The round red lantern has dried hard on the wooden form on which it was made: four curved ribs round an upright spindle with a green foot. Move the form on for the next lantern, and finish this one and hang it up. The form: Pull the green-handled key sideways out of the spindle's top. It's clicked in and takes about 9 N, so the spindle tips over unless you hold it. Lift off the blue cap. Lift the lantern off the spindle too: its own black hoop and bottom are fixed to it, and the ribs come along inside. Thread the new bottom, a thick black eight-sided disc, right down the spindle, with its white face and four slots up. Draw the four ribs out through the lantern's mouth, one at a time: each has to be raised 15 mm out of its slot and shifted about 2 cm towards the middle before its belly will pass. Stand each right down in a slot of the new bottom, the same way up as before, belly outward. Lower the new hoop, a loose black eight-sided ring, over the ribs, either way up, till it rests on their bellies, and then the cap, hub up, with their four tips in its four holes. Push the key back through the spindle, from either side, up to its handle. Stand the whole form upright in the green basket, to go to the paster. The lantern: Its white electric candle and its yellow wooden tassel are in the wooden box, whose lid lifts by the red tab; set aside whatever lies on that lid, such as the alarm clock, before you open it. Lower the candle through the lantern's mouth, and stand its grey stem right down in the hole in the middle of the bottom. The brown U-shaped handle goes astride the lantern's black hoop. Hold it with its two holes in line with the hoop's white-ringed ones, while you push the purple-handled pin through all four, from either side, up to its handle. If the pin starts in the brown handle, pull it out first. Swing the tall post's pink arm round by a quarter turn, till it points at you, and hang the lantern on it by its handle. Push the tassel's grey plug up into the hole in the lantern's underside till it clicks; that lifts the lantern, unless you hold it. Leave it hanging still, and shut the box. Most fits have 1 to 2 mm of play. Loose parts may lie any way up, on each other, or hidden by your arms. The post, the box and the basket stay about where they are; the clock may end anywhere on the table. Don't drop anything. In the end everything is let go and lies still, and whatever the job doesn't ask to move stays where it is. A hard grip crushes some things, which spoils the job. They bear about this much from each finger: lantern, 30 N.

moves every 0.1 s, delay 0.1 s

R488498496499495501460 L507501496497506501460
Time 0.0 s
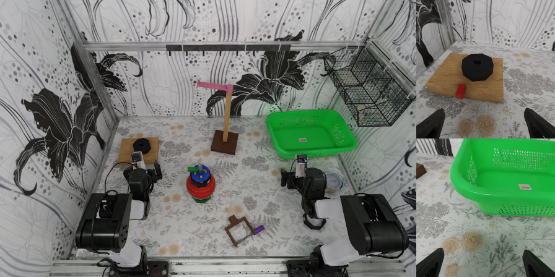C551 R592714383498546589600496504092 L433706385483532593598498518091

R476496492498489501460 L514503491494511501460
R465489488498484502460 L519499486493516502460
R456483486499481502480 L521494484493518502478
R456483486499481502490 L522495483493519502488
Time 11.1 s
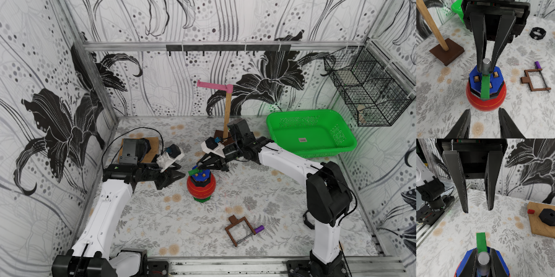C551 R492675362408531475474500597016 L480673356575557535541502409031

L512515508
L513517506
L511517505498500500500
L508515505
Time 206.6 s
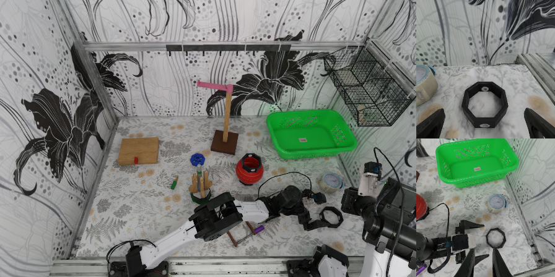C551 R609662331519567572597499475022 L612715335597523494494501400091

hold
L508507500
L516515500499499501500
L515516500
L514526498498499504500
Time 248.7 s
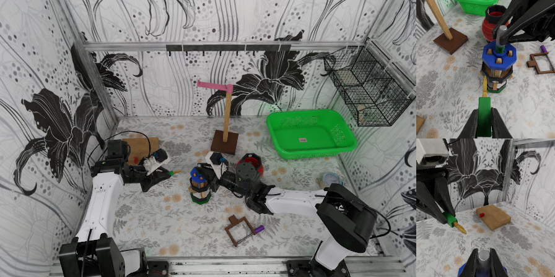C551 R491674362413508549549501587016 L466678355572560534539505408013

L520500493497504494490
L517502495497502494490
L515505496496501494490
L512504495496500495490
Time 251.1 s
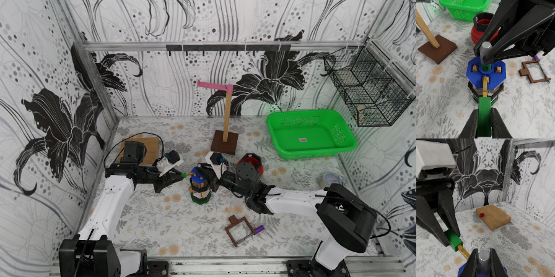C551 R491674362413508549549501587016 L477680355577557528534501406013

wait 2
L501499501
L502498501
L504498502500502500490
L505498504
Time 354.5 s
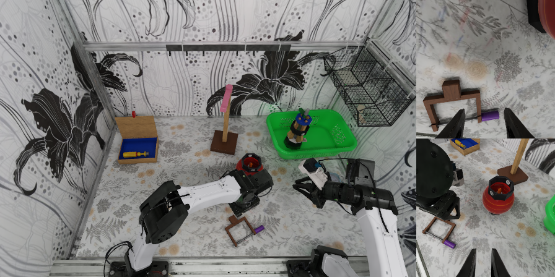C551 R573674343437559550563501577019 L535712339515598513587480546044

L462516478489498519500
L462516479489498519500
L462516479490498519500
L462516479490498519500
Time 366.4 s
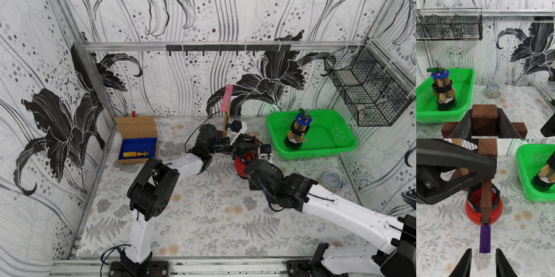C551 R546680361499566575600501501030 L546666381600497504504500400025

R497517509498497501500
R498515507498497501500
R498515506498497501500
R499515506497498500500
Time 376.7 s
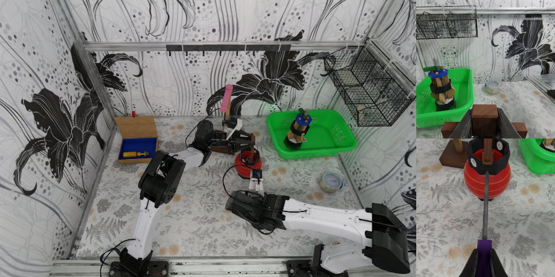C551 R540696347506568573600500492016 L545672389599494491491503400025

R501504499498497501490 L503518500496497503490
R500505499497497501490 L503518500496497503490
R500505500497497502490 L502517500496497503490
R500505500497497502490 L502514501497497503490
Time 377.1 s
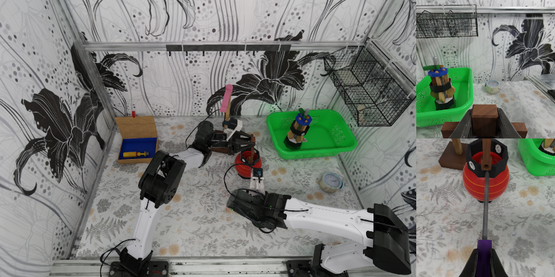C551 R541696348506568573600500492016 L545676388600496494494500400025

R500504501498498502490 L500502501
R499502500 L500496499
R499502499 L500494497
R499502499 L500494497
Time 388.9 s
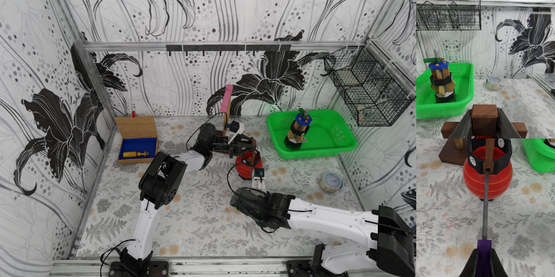C551 R542697347503570571600501494016 L546676388600497496496500400025

R504500502
R503500502
R503501500
R502501500
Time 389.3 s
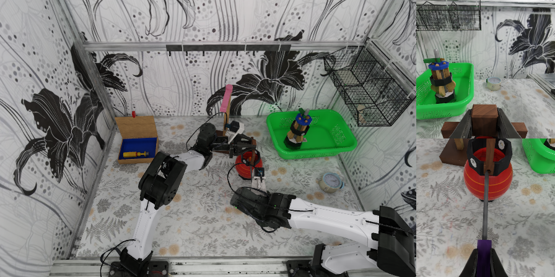C551 R542696348503570572600501495016 L546676388600497496496500400025

R502501499
R502501499
R502501499
R502502499
R502502499
R501502500
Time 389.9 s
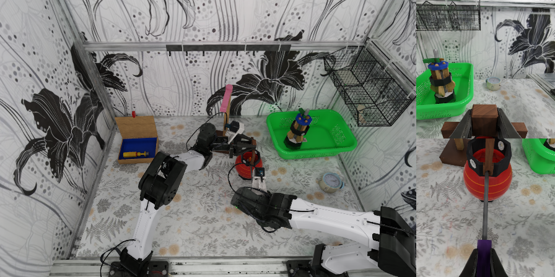C551 R542696347503569572600501495016 L546676388600497495495500400025

hold
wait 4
R501501501
R501500503
R501500505
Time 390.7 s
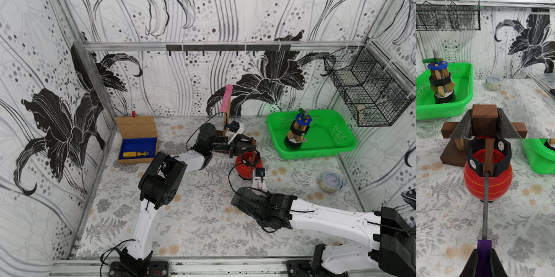C551 R542696348502569572600502495016 L546676388600497495495500400025

R500501506
R499501506
R499501507
R498501507
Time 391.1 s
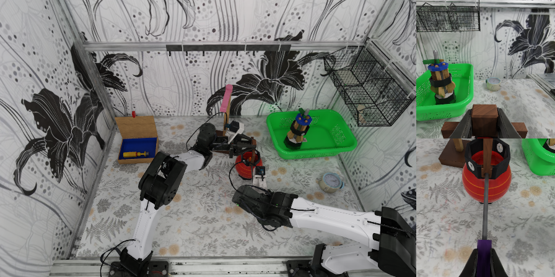C551 R543696349503569572600501495016 L546676388600497495495501400025

R498502508
R498502508
R499502509
R498502508 L500502498
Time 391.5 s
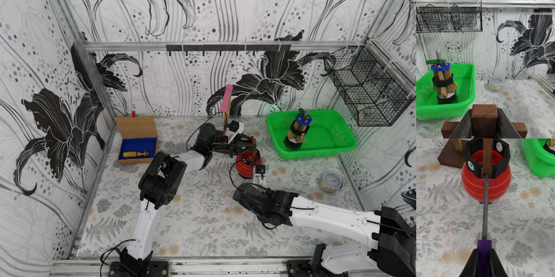C551 R543696350503569572600500496016 L546676389600497497497501400025

R498501506 L500502497
R498502504 L500502497
R499502504 L500502497
R499502504 L500502497
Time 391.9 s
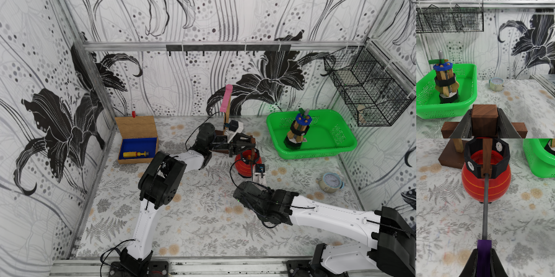C551 R543696351502569572600501496016 L545676389600497498498501400025

R499502504 L500502497
R499502503 L500502497
R500501503 L501501496
R501501502 L502501496
L502501496
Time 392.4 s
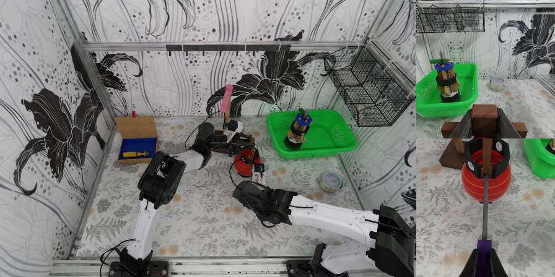C551 R543697352502569572600502496016 L545676390600497499499501400025

L502501495
L502501495
L502501495
R501500496 L502501496
R501501492500501499490 L501501496
R501501489 L501501496
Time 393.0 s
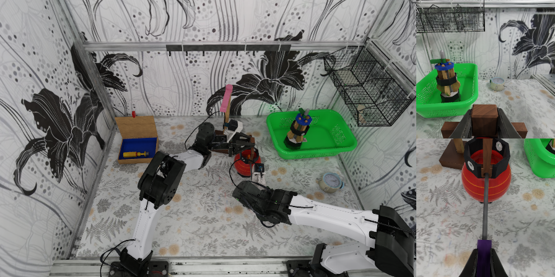C551 R542697352502569572600502496016 L545676390600497499499501400025

R502501487 L501501496
R503501488 L501501498
R503501488
R503500487 L501501502
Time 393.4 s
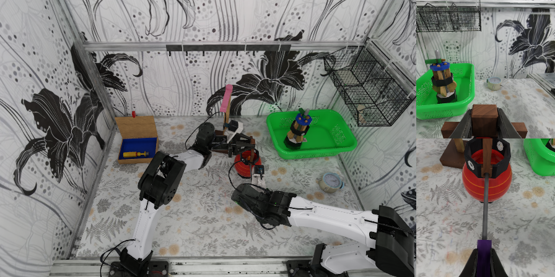C551 R542697350502569572600502495016 L545676388600497495495501400025

R503500487 L500501503
R504500486 L500500504500497500490
R502500485 L499500505501496499490
R502499487 L498500506501496499490
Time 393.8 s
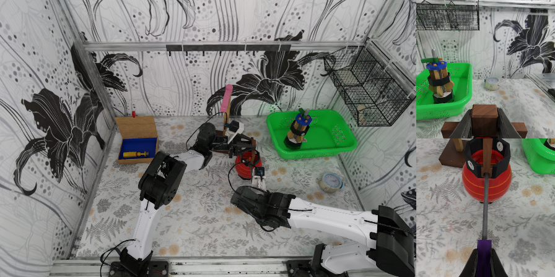C551 R542697349503569573600502494016 L546676387600498494494499400025

R502499489 L497500507502496499490
R502499491 L496499508502495499490
R501499491 L496499508502496499490
R501499491 L497499507502496499490
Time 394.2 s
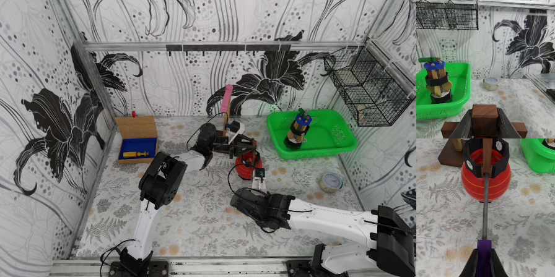C551 R542697347504569573600502493016 L546676387600498493493498400025

R501498493 L498498506502497499490
R501497496 L499498504502497499490
R501497499 L499498503
R500497500 L500498501
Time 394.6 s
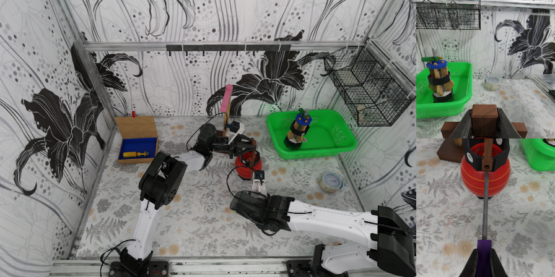C551 R543698345504570572600500494016 L546677387600497495495498400025

R500497500 L500498501
L500498501
L500498501
hold
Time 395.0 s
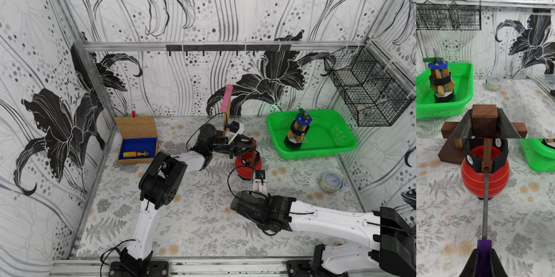C551 R543697345504569572600500494016 L546677388600497496496499400025

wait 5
R499500502 L498499500
R499500504 L497499499501501500490
R498500505 L497500499
R498500506500501500490 L497500499
R497500505 L498500499
R497500505 L498500499
R497500505 L497500499
R497500505 L498500499
R497500505 L498500499
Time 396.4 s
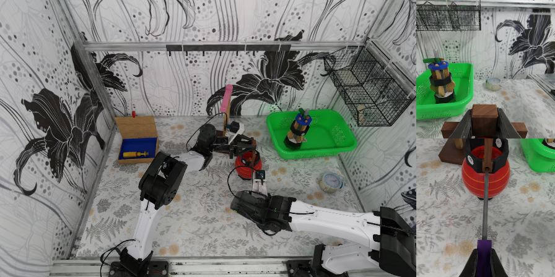C551 R543697346504569572600500494016 L546676388600497496496500400025

R497500504 L498500500
R497499502 L498500500
R498499501
hold
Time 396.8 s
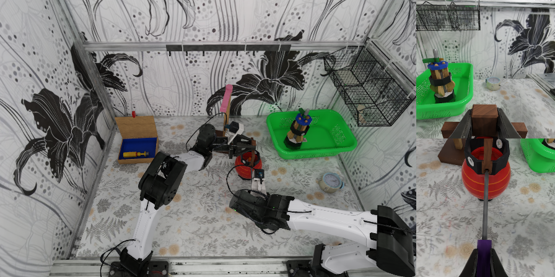C551 R542697347504569572600500494016 L546677387600497495495500400025

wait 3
R500500502
R500499504
R500499505
R499499506
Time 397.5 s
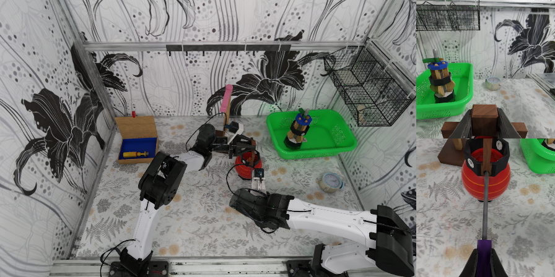C551 R542697347505569572600500494016 L546677387600497495495500400025

R499499506
R498499507
R499499507
R499499508
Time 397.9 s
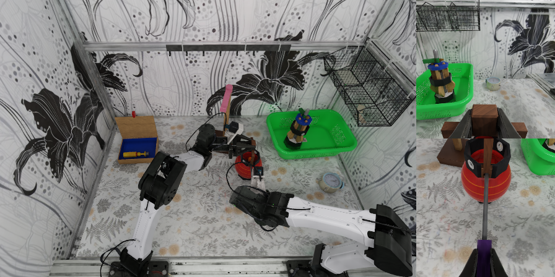C551 R542697349505569572600499494016 L546676388600497495495501400025

R499500508
R500500509 L501500498
R500499507 L502501497
R500499505 L502501495
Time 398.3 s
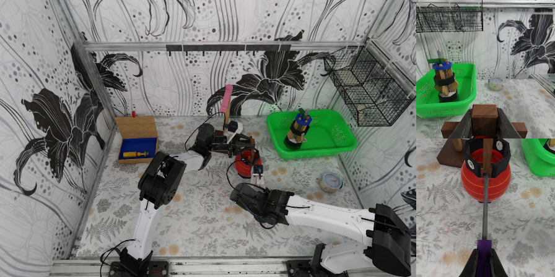C551 R542697351504569572600499495016 L545676389600497498498501400025

R500500503 L502501495
R500500503 L501500496
R500500503 L501501496
R500500503 L501500496
R500500503 L501500496
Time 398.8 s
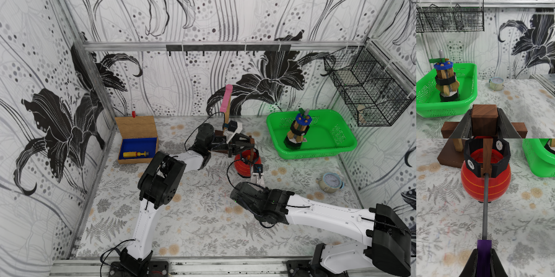C551 R542697351504570572600500495016 L545676390600497499499501400025

R501500502 L501501496
R501500502 L501501496
L502500495
L502500495
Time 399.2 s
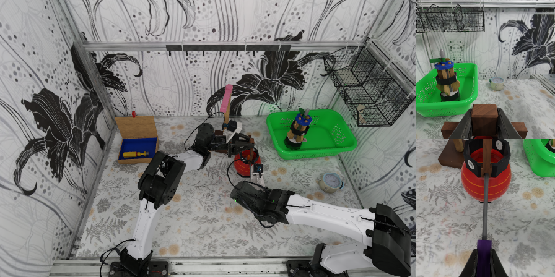C551 R542697351503570572600501495016 L544676390600497499499501400025

L502501495
L501501496
L501501496
L502500496
R501500497 L501500496
R501500493 L501501496
R501500489 L501501496
R501500487 L501500496
R503500488 L501501498
R503500487
R504500486 L501501502
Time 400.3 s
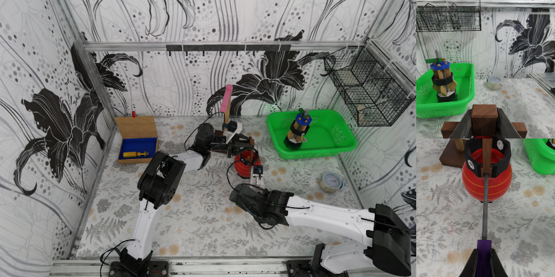C551 R541697350503570572600502494016 L544676388600497496496501400025

R504500486 L501500502
R504500486 L500500503
R503499484 L500500504
R503499486 L499500505501497500490
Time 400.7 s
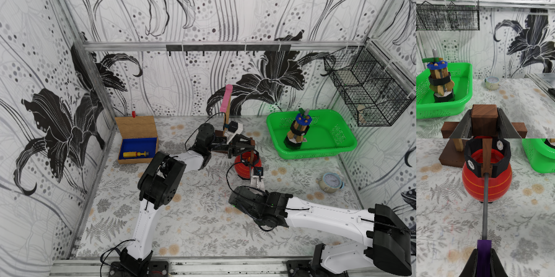C551 R541697349504569572600502493016 L545676387600497494494499400025

R504499488 L498500507501496500490
R504499490 L498500508502496500490
R504499490499498498490 L497499508502496499490
R504499490499498498490 L498500508502496499490
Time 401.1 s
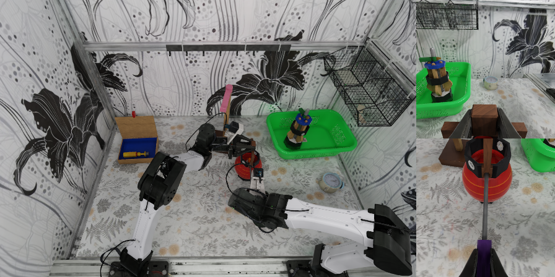C551 R541697348504569572600502492016 L545676387600498493493498400025

R504499490499498498490 L498499508502496499490
R503500491499498498490 L498499507502497499490
R503501493 L498499506502497499490
R502501496 L498499506502497499490
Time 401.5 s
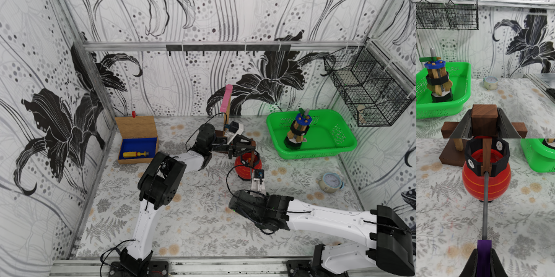C551 R542697346504569573600502493016 L545676387600498494494498400025

R501502498 L499500505
R500502498 L500500503
R499502499 L500500502
R499501499 L500500502
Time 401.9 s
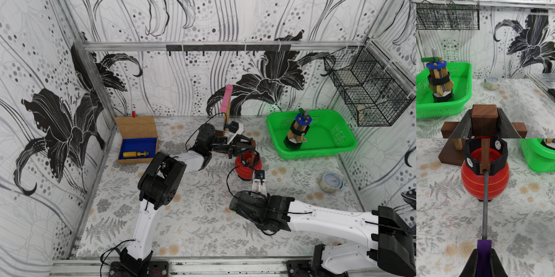C551 R542697346504569573600501493016 L545676387600498495495499400025

hold
hold
hold
hold
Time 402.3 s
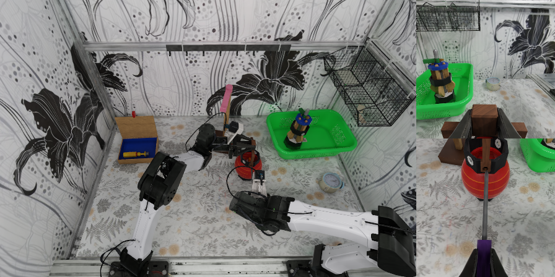C551 R542697345504569573600500493016 L545676387600497496496500400025

hold
R499501502 L501502500
R500501504 L501502499499500501490
R500500505 L501502499
R500500506 L501502500
R500501505
R499501504
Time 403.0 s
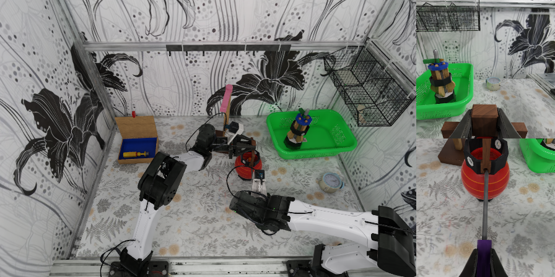C551 R542697346505569573600500494016 L546676387600497496496501400025

R498501503
R498501502
R499501502
R499501502
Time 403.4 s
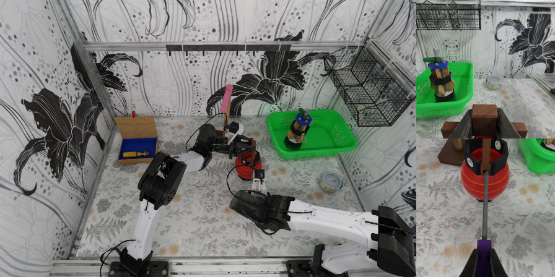C551 R543697346505569573600500494016 L546677387600498496496500400025

R499501502
hold
hold
hold
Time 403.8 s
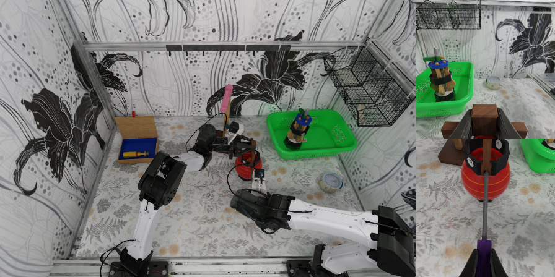C551 R542697347504569572600500494016 L546677387600498496496499400025

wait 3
R500499499 L500498499
R501499498500499500490 L500497498
R501499498 L500497498
L500497499
L499497499
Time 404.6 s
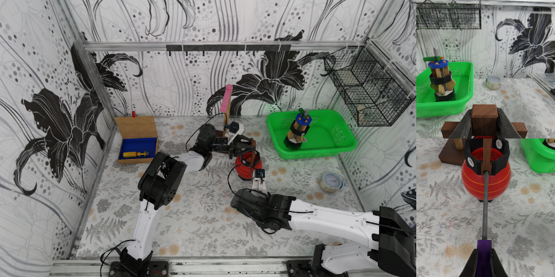C551 R542697347503569572600501495016 L546677387600498496496499400025

L499497499
L500497499
L500497499
L500498499
L500498499
L500498499
L500498499
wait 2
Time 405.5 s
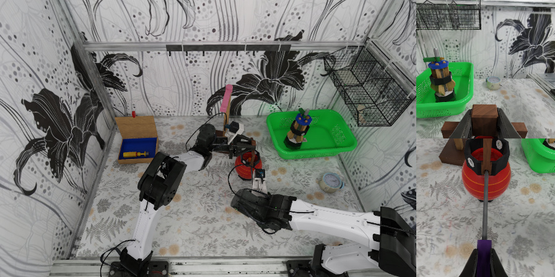C551 R543697347503569572600501495016 L546676387600498496496500400025

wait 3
R500500502
R500499504500499499490
R500499506
R499499507
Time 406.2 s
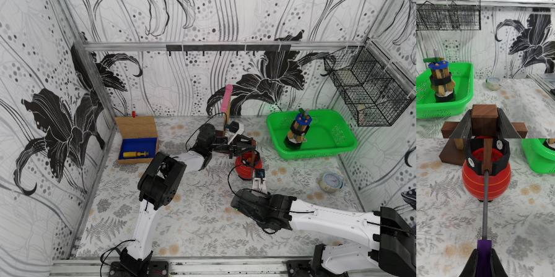C551 R543697347503569572600500495016 L546676387600498496496500400025

R497499508
R497499508
R497499509
R497500510
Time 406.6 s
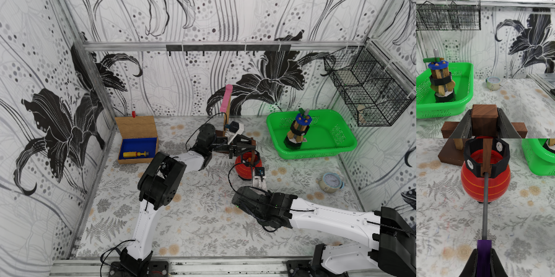C551 R543697348503569572600499496016 L546676387600498496496500400025

R497500511
R498500511
R497500509
R497500508
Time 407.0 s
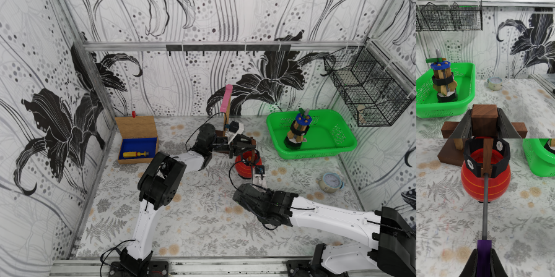C551 R543697350503570571600499497016 L546676388600498498498500400025

R497500507 L499501498
R497500507 L499501498
R497500507501502502490 L500501497
R497500507501502502490 L500501497
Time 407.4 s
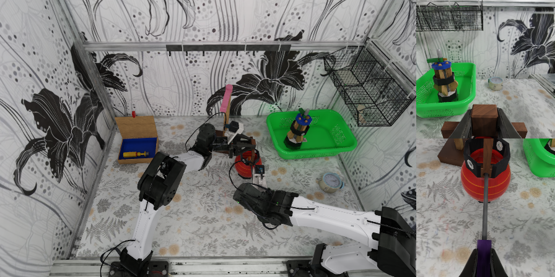C551 R543697350503570571600499497016 L545676388600498498498501400025

R497500506 L500501497
R498500504 L500501497
R500499503 L502501496
R501499502 L502501495
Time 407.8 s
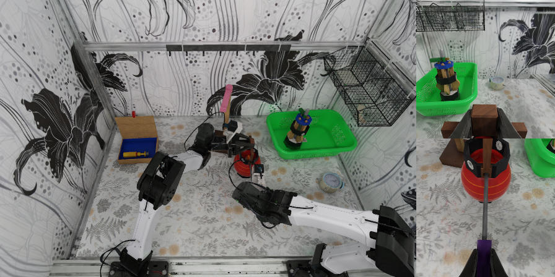C551 R542697351502570572600501497016 L544676389600497499499501400025

R501499502 L503501495
L503501495
L503501495
L502501495
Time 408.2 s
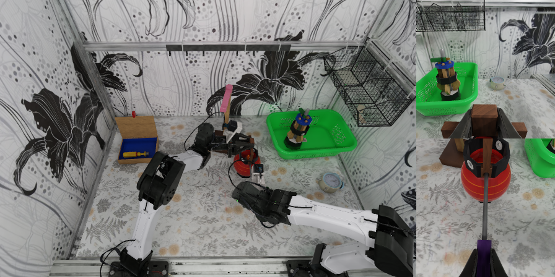C551 R542697351502570572600500497016 L544676390600497500500501400025

L502500495
R501500496 L502501495
R501500492 L502501495
R501500489 L502500495
R502500486 L502501496
R502500488 L501501497
